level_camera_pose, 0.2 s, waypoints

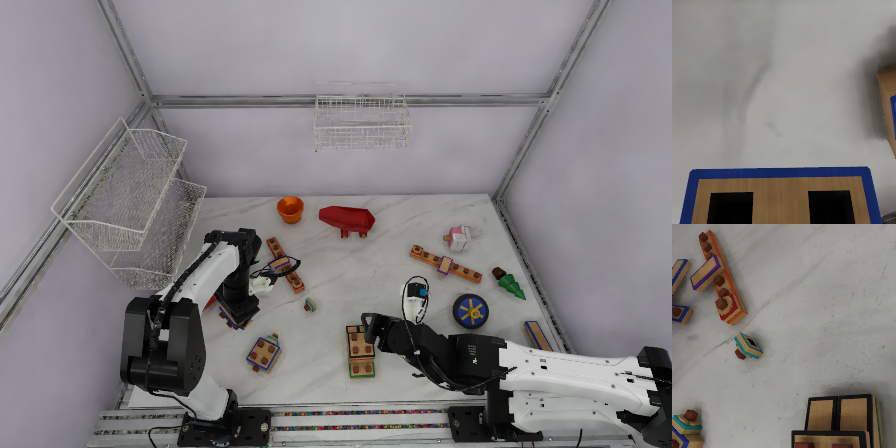R 104 697 307, -42 58 70, 85 52 7, 87. L -250 773 355, -21 96 -17, 70 3 -71, 63. Camera 878, 0 76 65, 100 0 0
R526674327458558570585552507087 L437693339479596483570503429063

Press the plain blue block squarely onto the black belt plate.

R527670331452543577576564512088 L447690341496599485581494442022
